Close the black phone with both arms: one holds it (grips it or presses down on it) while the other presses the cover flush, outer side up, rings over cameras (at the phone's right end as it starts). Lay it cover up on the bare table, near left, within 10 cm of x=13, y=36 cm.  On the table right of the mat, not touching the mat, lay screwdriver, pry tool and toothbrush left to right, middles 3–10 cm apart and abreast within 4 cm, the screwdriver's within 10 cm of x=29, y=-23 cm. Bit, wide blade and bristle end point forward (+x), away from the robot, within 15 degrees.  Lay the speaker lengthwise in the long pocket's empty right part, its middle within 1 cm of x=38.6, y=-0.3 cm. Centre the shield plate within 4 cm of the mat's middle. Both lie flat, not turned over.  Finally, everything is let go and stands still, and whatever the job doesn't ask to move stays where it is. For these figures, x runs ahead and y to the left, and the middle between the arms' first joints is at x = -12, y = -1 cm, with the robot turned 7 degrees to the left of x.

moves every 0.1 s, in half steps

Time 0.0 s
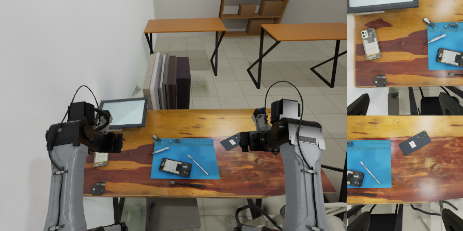C546 R568631336501588547600500499092 L433630337499588547600502498092

R503512512498506500500 L506510503502508500500
R508524521496512500500 L515518505504516500500
R518544540494522501500 L527530509506528499500
R520558552492530501500 L537532508510538499500
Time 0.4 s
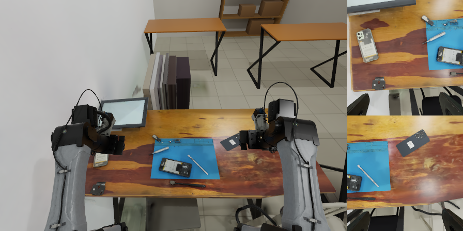C546 R570634339502589546600500495092 L433634338501588547600501494092

R517554545490528501500 L539526506512538499500
R517554545490532501500 L541528506512542497500
R519552550494534501500 L543528508512544497500
R517548545494530501500 L541526506510542497500
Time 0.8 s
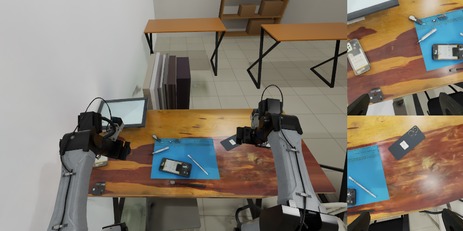C546 R573645348508592539598501479092 L439642340512587549597501475092

R519554544492532501500 L543528508512544497500
R519554550492534501500 L545528509514546497500
R517548545494530501500 L543524506512542495500
R517550548494532503500 L545526505512542495500
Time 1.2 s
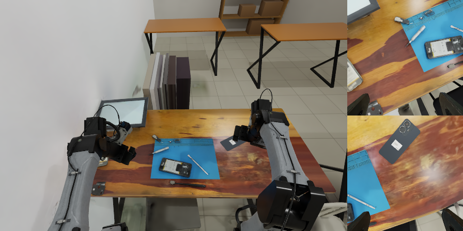C546 R576654355511594532594500466092 L443648341522585548591500459092

R520544554498534500500 L547528509514546495500
R518538552498530500500 L543526508512542495500
R518534558500530500500 L543528508511544493500
R519530566502532500500 L545534511511546491500
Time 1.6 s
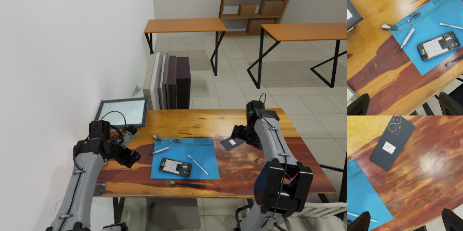C546 R579665362514596523587499451092 L449654343533582547581501441092

R519524562504530500500 L543534510507542491500
R519534562502532502500 L545536509507544491500
R519536566502534502500 L547536511509546491500
R519530562504530500500 L543534510509542491500
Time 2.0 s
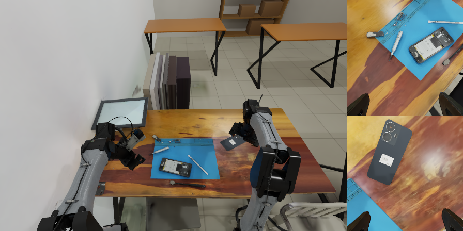C546 R582674370515597518579499438092 L454661345545580541568500426092

R520536560502532500500 L543536508509542489500
R523538564502534502500 L545536509509546489500
R520532558502530502500 L543532508509542489500
R522540554498532502500 L543534508509544489500
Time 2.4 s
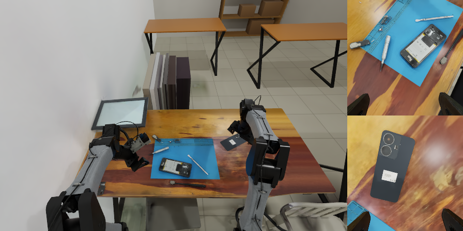C546 R584682379515598514569499428092 L459668346554578532553499415092

R524542558500534502500 L545534509511544487500
R522536556502532502500 L541530510509540487500
R522542552500532502500 L545534509509546487500
R526544556500534504500 L550538513510550485500
